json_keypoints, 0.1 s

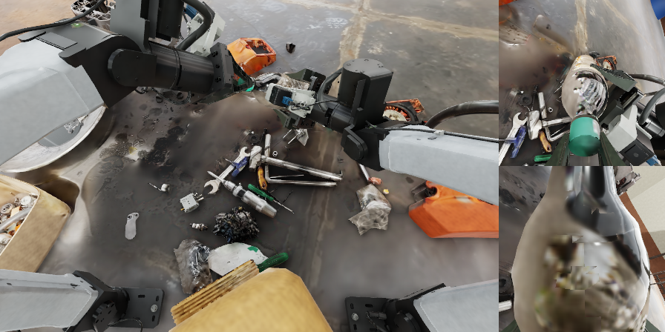R 441 -59 190, 69 66 -30, 59 -28 76, 74. L 384 30 266, 45 -67 -59, -24 -73 64, 27. Camera 54 0 563, 47 3 -88, 3 -100 -2
{"right": {"points": [358.2, -138.1, 225.8, 413.6, -46.0, 154.6, 469.1, -72.4, 226.2]}, "left": {"points": [330.2, 110.4, 337.2, 378.7, 13.1, 281.3, 389.7, 46.9, 251.3]}}

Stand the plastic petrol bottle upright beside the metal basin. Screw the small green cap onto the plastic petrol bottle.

{"right": {"points": [357.1, -134.3, 224.7, 413.3, -42.6, 156.8, 463.4, -64.7, 220.5]}, "left": {"points": [330.3, 106.3, 331.7, 373.6, 13.3, 267.0, 394.6, 39.1, 253.9]}}
